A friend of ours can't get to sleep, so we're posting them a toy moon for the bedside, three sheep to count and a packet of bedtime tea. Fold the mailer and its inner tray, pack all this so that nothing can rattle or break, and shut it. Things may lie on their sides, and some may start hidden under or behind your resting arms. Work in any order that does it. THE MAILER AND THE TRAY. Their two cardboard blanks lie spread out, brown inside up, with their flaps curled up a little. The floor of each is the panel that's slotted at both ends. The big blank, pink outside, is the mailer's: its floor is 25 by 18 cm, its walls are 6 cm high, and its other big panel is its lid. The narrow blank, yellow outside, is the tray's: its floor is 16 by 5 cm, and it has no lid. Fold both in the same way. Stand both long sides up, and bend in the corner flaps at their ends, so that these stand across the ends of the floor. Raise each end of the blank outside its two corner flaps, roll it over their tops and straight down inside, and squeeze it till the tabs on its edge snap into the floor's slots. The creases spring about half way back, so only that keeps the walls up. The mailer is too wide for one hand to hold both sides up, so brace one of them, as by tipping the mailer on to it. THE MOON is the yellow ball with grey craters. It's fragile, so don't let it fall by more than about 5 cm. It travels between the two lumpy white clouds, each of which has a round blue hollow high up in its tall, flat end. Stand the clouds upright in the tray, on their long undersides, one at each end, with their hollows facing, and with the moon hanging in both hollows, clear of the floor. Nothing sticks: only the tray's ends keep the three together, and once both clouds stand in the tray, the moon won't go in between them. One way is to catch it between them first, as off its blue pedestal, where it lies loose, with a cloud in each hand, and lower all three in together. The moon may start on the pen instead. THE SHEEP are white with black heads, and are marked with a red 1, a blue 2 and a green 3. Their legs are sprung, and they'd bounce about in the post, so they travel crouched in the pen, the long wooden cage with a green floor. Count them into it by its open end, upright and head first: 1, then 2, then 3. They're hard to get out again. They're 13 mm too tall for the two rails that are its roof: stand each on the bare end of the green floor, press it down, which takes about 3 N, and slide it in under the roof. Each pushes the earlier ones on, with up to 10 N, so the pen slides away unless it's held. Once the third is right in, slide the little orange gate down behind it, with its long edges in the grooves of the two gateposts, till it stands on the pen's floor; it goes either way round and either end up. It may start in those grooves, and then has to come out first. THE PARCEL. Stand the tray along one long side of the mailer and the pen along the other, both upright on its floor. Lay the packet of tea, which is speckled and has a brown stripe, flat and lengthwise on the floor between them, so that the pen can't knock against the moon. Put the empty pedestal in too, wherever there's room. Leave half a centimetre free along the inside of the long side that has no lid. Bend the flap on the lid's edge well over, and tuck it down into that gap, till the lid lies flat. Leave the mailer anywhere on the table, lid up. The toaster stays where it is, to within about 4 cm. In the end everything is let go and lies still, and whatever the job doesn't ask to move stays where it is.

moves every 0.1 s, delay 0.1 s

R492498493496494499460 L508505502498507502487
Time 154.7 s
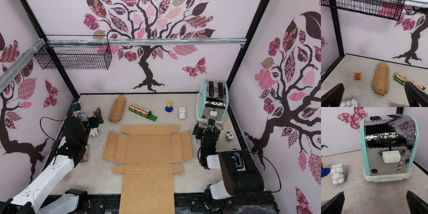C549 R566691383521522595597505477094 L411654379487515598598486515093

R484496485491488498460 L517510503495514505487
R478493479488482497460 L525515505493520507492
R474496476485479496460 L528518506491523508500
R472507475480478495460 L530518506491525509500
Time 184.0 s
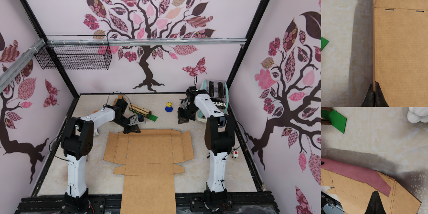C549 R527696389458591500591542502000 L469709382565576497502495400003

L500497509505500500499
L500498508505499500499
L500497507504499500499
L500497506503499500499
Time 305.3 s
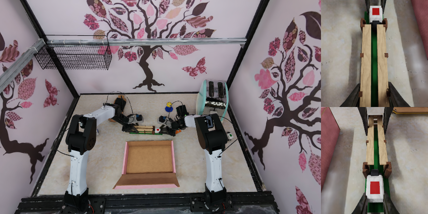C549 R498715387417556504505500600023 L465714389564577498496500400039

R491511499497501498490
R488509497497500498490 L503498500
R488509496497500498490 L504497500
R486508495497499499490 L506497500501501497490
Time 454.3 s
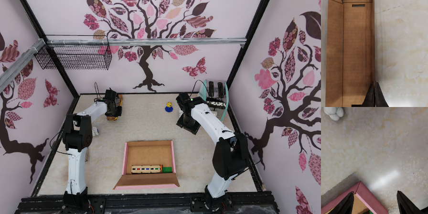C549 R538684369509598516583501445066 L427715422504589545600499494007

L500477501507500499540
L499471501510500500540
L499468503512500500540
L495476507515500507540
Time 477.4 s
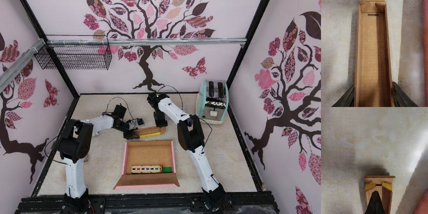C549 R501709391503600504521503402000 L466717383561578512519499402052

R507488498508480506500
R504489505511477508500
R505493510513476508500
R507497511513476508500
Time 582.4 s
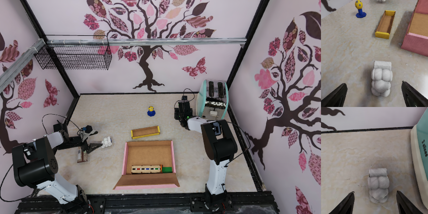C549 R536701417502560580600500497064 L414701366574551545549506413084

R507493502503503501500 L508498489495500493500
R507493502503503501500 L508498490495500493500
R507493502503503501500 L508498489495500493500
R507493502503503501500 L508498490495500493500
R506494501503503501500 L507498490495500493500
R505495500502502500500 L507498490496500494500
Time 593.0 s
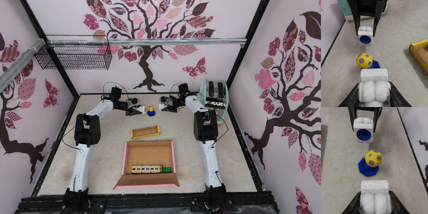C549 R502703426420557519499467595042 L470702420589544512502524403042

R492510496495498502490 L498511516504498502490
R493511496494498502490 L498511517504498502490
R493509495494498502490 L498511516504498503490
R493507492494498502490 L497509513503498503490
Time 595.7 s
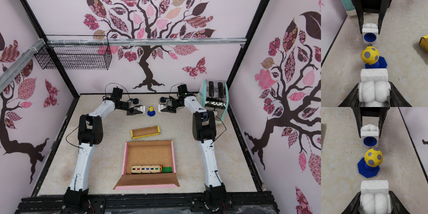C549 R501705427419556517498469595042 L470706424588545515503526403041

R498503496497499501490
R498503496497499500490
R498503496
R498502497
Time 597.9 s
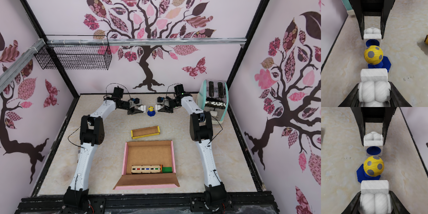C549 R496707427418556514497471596042 L471707426588546515502528404041

L503501500
L503502500
L503502500
L503502500
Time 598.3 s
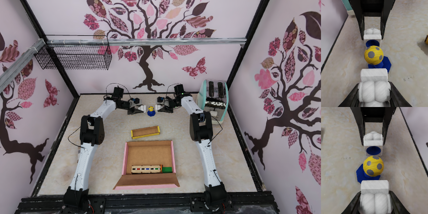C549 R496707428418556514497471596042 L471707426588546515502528404041

L502501500
L503501500
L502501500
L502501500
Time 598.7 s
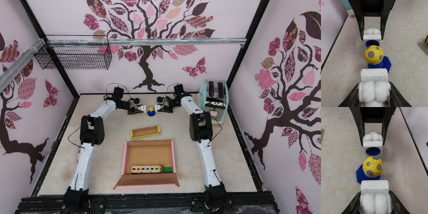C549 R495707427418556514498472596042 L471707426588546515502528404041

L502501500
L502500500
L502501500
L502501500
L502501500
L502501500
L502501500
L502500500
L502500500
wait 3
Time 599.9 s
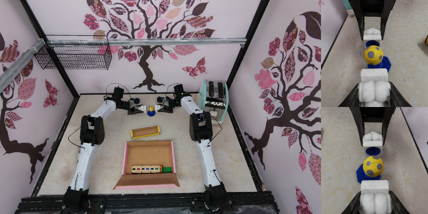C549 R496707427418556514498472596042 L471707426588546515502527404041

hold
R498500500 L504500500
R496500500 L505500500
R494500499 L506500500
R493499500 L506500500
R493499500 L506501501
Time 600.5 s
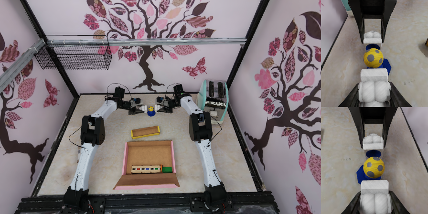C549 R494707427419556514497473596042 L473707426588546515502527404041

R493499501 L506501501
R493498501 L506500501
R492497501501500501490 L507499500
R493497501 L505498500
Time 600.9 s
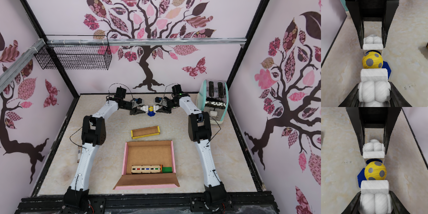C549 R492707426418556513497473596042 L476707426588546515502527404041

R493497500502499502490 L506498499501501499490
R492496499502498502490 L506497498
R491496498502498502490 L507497496500502498490
R491497498501498502490 L507498496
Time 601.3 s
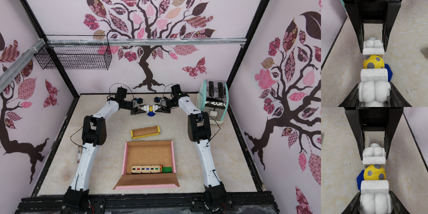C549 R491707427418556513497473596042 L476707426588545515502527404041

R492497498 L506498496
R492496498 L506498496
R492497498 L506498496
R492497498 L506498496
R492497498 L506498496
R492496498501498502490 L506498496
R492497498 L506498496
R492497498 L506498496
R492497498 L506498496
R492497498 L506498496
R492497498 L506498496
R492497498501498502490 L506498496
R492497498501498502490 L506498496
R492497498 L506498496
R492497498501498502490 L506498496
R492497498 L506498496
R492497498 L506498496
R492497498 L505498496
R492497498 L505498496
R492490497 L505491495
R493484496 L505485494
R493478495 L505479493
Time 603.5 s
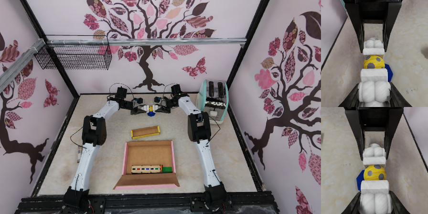C549 R491707427418556513497473596042 L476707426588545515502527404041

R493472494501498502490 L505473492
R492467493502498502490 L505467491
R492461492503498503490 L504462489
R491461485502497503490 L502461482500500500490
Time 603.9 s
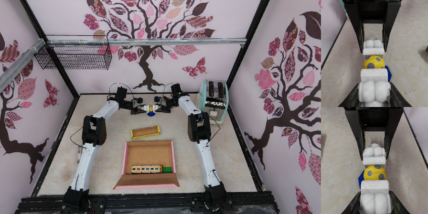C549 R492706426419558512497476597042 L476706425588545514502525403041

R490459479501496503490 L501460476499499499490
R489460471501495503490 L500460469499498499490
R490462469501495503490 L500462466500498498490
R490466468501494503490 L501467465500498497490
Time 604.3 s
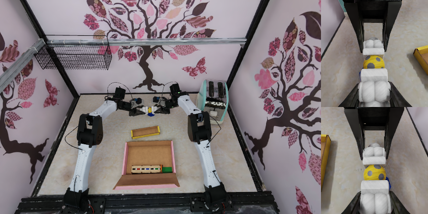C549 R489702417419559505494482598042 L474702415587547514506518402041

R491469469501494503490 L501469466500497498490
R492471469501494503490 L502471466500497498490
R493472467500494503490 L502472465499498498490
R493473468500495503490 L502474466499498497490
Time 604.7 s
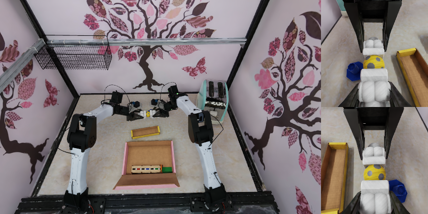C549 R487700408419559499490488599042 L472700406586548516510514401041

R493476468500495503490 L502476466499498496490
R493479468499495503490 L501478466498498496490
R492480469498495503490 L501479467498498497490
R493480471499495503490 L502480469498499497490
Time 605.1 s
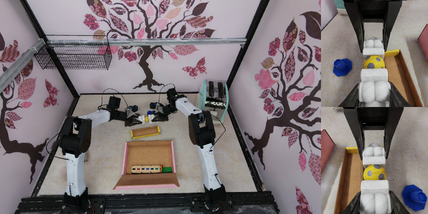C549 R486700398420560492486494599042 L470700396586548516515506401041

R494480473499495503490 L502479472499499497490
R495480477500496504490 L503479476500500497490
R496479484502497504490 L504479483502500497490
R497480486502497504490 L505480486503501497490
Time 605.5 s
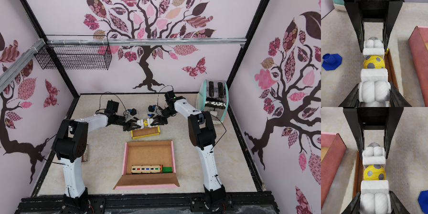C549 R485700392421559487483500599042 L470700389586549516518501402041

R496480487502497504490 L504480487503501497490
R496481486502497504490 L504480486503501497490
R496480485502497504490 L504480485503501497490
R496480486502497504490 L504480486503501497490
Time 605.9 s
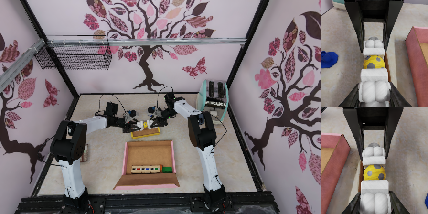C549 R484700389421559484482502598042 L469700386586549516519498402041

R496480486502497504490 L503479486503501497490
R496480488503497504490 L504480488503501497490
R497480490503498504490 L504480490504502497490
R497480493504498504490 L505480493505502497490
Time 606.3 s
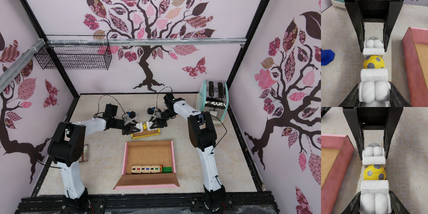C549 R484700387421559483481504598042 L469700384586549516520496402041

R498480494504498504490 L505480495505502497490
R497480495504498504490 L505480495505502497490
R497480494504498504490 L505480495505502497490
R497480494504498504490 L505480495505503497490
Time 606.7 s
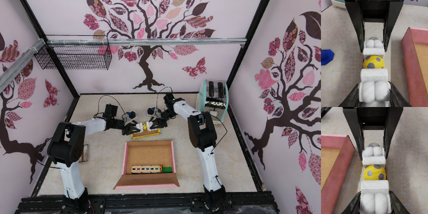C549 R484700387421559483481504598042 L469700384586549516520496402041

R497480494504498504490 L505480495506503497490
R497480495504498504490 L505480495506503497490
R497480495504498504490 L505480495505502497490
R497481495504498504490 L504480496505502497490
R497482495503498504490 L504482495505502498490
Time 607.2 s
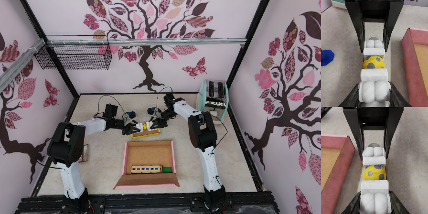C549 R484699387421559483481503598042 L469700384586549516520496402041

R497483495503498504490 L504482495505503498490
R497483495503498504490 L504482495505502498490
R497483495503498504490 L504482495505502498490
R497483495503498504490 L504482495505502498490
R497488496503498504490 L504487496505502498490
R497492496503498504490 L504491496505502498490
R496497496503498504490 L504496496505502498490
R496500497503498504490 L503499497505502498490
R496502498503498504490 L504501498505502498490
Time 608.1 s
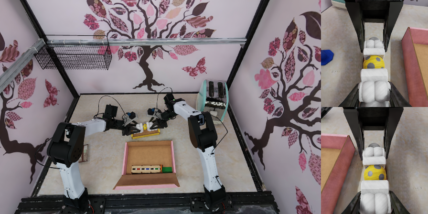C549 R484701386421559483481503598042 L469701383586549516520497402041

R496504499503498503490 L504503499505501497490
R496506499503498503490 L504505499504501497490
R496507499502498503490 L504506499503502498490
R496508498501498503490 L504507498502502498490
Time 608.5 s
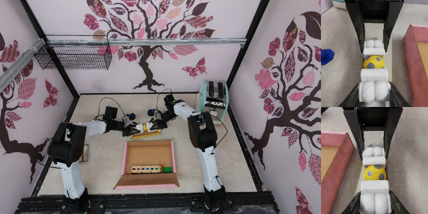C549 R484703387421559484481501598042 L469703384586547518521500402041

R496509497500497503490 L503508497502502498490
R495510497500497504490 L503508497
R495511496500497504490 L503509496
R495510497500498504490 L503508496
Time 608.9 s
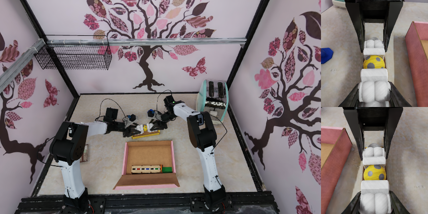C549 R484706387421560485481500598042 L469706384586547518521500402041

R495510497500498504490 L502508496
R496507497500498504490 L502505496
R496507497499498504490 L502505496
R496507497499498503490 L501506497500501499490
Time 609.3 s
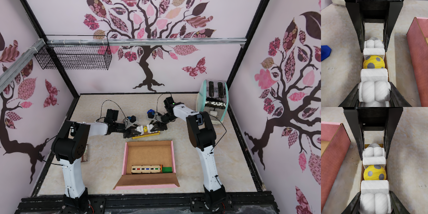C549 R484708387421560485481500598042 L469709384586547518521500402041

R496506497499498503490 L501505497
R497507498500498503490 L501506497
R497508498500498503490 L500506497
R497507498500498503490 L500505497
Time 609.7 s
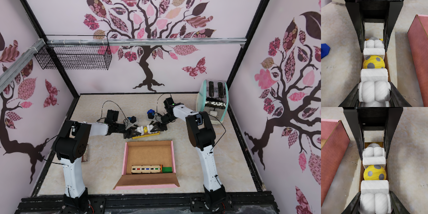C549 R484710388422560485481500598042 L469710384586547518521500402041

R497505497499498503490 L500504496
R497505497499498503490 L500504496
R497505497499498503490 L500504496
R497505497499499503490 L500504496
R497505497499499503490 L500504496
R497505497499498503490 L500504496
R497505497499498503490 L500504496
R497505497499498503490 L500504496
R499503498500499502527 L500502498500501500534
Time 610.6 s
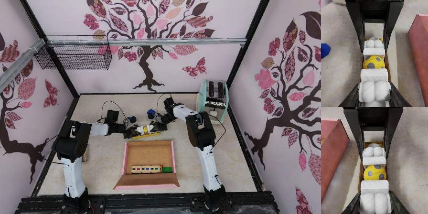C549 R484710388421560485481499598042 L469710385586547518521500402041

R500500500500500500527 L499501500500500500534
R505497500499500500521 L493495500500500500526
R513495502 L483488502500498501507
R529481506 L468474500
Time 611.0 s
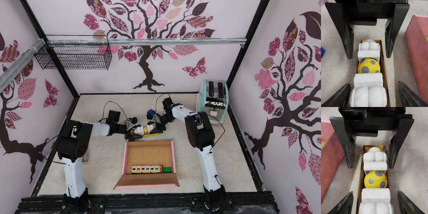C549 R482709387421559484479497598067 L471711382587546515518498402074

R541468507 L455460498
R543465512498507499500 L448453496501492502500
R538466513498513498500 L449455491499487503500
R522469514497518498500 L454470483494483505500
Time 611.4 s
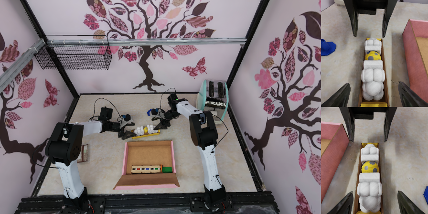C549 R492701393420559490486498599067 L458698382586547522525499403074

R511472520498522498500 L456486478489479507500
R505479526498526498500 L455496480486475508500
R504485530498528497500 L454498483486473509500
R503487532498530497500 L453497485487472510500
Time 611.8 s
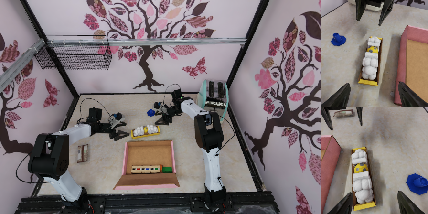C549 R492696397419559503504500600067 L450694375580552530539492408074

R503485535499531497500 L452497486487471510500
R504483536500532498500 L452498485487470510500
R505481537501532498500 L451500483486470510500
R506480538501533498500 L451500482486470510500
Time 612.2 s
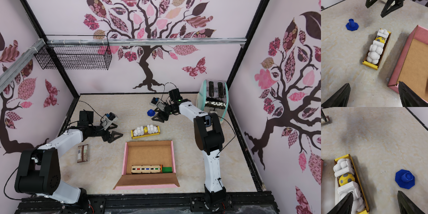C549 R489694405424561521528503596067 L440690371569559542560487421074

R507480538502533498500 L450501481486470510500
R508479539502534498500 L450502479485470510500
R509476541503534498500 L450503478485470510500
R509477541504534498500 L450503477485470510500
